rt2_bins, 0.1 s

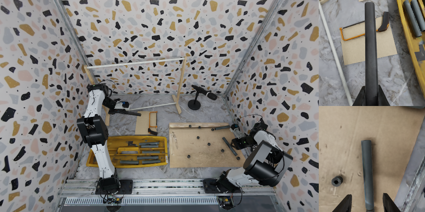R 231 -447 74, 27 9 -96, 31 -95 0, 41. L 406 285 189, 6 -56 -82, -96 18 -19, 14. Camera -125 66 894, 64 -2 -77, -1 -100 1

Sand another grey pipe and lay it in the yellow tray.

0 133 129 119 128 128 128 141 128 128 128 128 128 128 255
